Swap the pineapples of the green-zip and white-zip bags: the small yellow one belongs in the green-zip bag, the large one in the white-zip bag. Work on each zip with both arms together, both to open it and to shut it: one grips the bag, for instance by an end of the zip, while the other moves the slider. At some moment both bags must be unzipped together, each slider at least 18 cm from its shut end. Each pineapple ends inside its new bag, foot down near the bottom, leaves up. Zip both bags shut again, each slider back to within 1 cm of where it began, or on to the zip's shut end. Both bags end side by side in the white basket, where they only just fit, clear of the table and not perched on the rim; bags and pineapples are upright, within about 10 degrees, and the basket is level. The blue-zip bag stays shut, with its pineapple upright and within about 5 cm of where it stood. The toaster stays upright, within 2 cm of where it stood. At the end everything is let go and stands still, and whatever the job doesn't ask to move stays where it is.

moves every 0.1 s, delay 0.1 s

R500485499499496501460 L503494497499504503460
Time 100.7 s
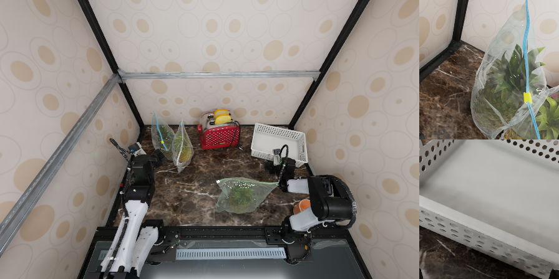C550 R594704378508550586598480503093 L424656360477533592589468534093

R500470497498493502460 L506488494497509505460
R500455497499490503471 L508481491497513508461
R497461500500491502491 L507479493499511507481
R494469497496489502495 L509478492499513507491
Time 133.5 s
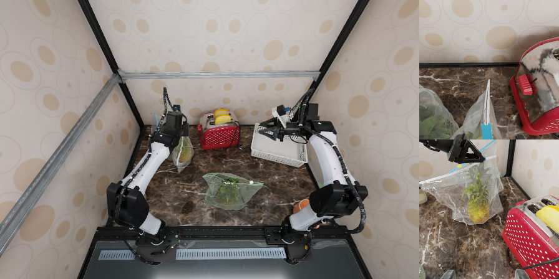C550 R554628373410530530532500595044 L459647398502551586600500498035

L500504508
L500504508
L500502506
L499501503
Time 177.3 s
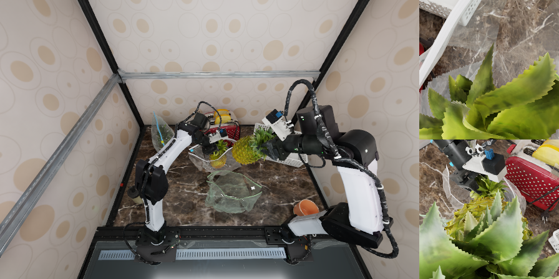C550 R544611337447567552571500571055 L508665372566575510514502401047

L477442491498487499490
L484440491497482499490
L489438493497477499490
L490437494498475496490
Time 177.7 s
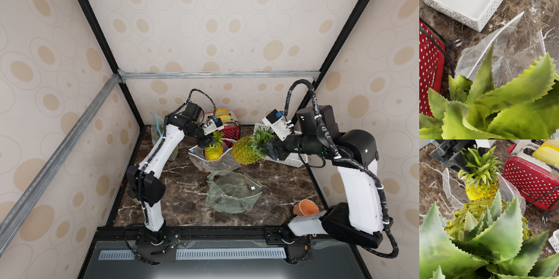C550 R544611337447567552571500571055 L502650371565574518523503403047

L491439492499474493490
L490441491500474491490
L488438492502474489490
L483443484504477489490
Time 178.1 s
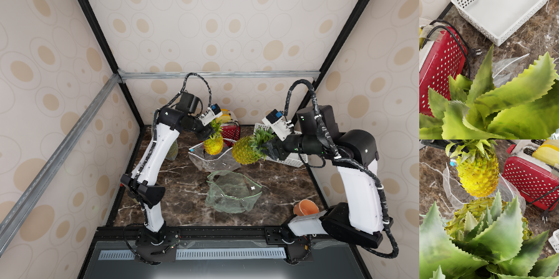C550 R544611337447567552571500571055 L500629370562569536548502412047

L479451476504481490490
L475468467502487493490
L476480465501492496490
L479493468500495498490
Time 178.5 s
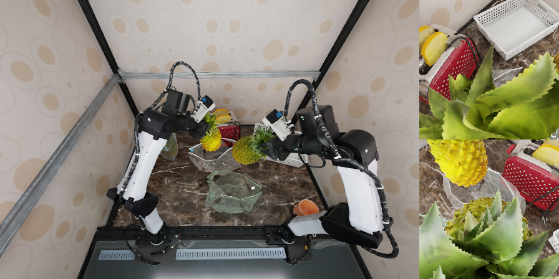C550 R544611337447567552571500571055 L494614361561562549562501421047

L486498480499497499490
L489499485
L492498488
L491499487
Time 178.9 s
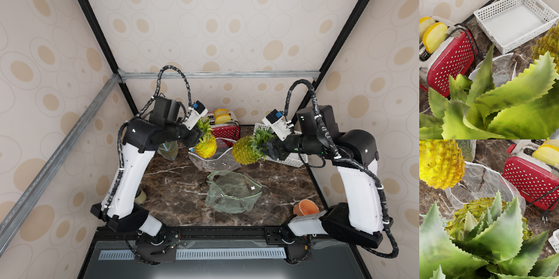C550 R544611337447567552571500571055 L489613352560562550564500423047

L491497487
L492495489
L494496492
L495497494
